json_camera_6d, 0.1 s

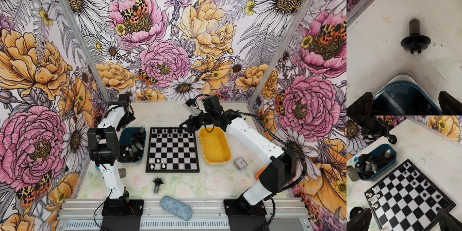R 69 33 790, -69 13 71, 59 -47 66, 92. L -317 60 956, -28 43 86, 66 -57 49, 88. Camera 887, 1 -64 -77
{"right": {"position": [0.069, 0.033, 0.790], "rotation": [-0.423, -0.872, -0.244, 0.588, -0.470, 0.659], "gripper": 0.092}, "left": {"position": [-0.317, 0.060, 0.956], "rotation": [-0.700, -0.703, 0.124, 0.659, -0.568, 0.493], "gripper": 0.088}}

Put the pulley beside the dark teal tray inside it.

{"right": {"position": [0.068, 0.033, 0.790], "rotation": [-0.425, -0.872, -0.245, 0.587, -0.471, 0.658], "gripper": 0.092}, "left": {"position": [-0.322, 0.039, 0.971], "rotation": [-0.676, -0.736, 0.035, 0.658, -0.582, 0.479], "gripper": 0.088}}
